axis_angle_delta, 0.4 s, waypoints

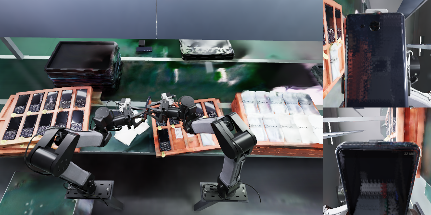R 324 38 199, 14 99 -2, -2 -2 -100, 55. L 300 66 200, 34 -94 -1, 1 -1 100, 56. Camera -149 -22 903, 57 1 -82, 2 -100 0

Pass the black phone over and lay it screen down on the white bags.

right gripper: 7.3
left gripper: 3.8
